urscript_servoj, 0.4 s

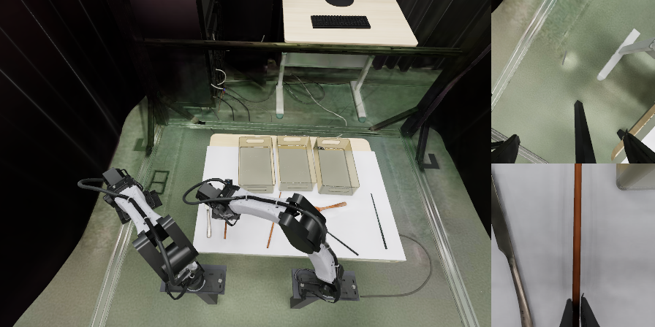R joints 62 119 90 -52 14 61, 238 136 55, 28 5 -96, 1 -100 -5, 6. L joints 46 81 62 -57 3 11, 206 433 125, 21 15 -97, 57 -83 0, 92. Camera -154 48 981, 56 2 -83, 4 -100 0
servoj([1.0785, 2.0754, 1.5791, -0.9012, 0.2424, 1.0617]) # right
rq_move(237) # right
servoj([0.7972, 1.4165, 1.0866, -0.9990, 0.0532, 0.1988]) # left
rq_move(0) # left

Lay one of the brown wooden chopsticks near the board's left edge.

servoj([1.0838, 2.1261, 1.5174, -0.8389, 0.2771, 1.0709]) # right
rq_move(255) # right
